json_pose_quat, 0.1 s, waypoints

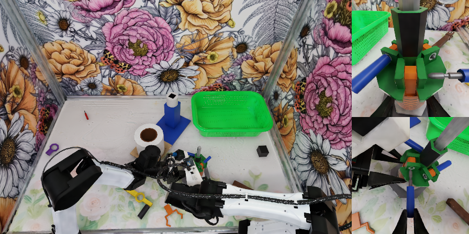R 172 -133 142, 70 -5 -71, 18 -95 24, 10. L 255 -108 89, 18 -93 -33, -98 -19 -1, 43. Camera -145 -50 876, 65 -1 -76, -2 -100 0
{"right": {"position": [0.172, -0.133, 0.142], "rotation": [0.079, 0.915, 0.131, 0.374], "gripper": 0.010}, "left": {"position": [0.255, -0.108, 0.089], "rotation": [0.366, 0.627, -0.522, 0.448], "gripper": 0.043}}

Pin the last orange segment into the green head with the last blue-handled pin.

{"right": {"position": [0.175, -0.133, 0.142], "rotation": [0.079, 0.916, 0.128, 0.373], "gripper": 0.000}, "left": {"position": [0.254, -0.108, 0.089], "rotation": [0.367, 0.624, -0.525, 0.448], "gripper": 0.000}}
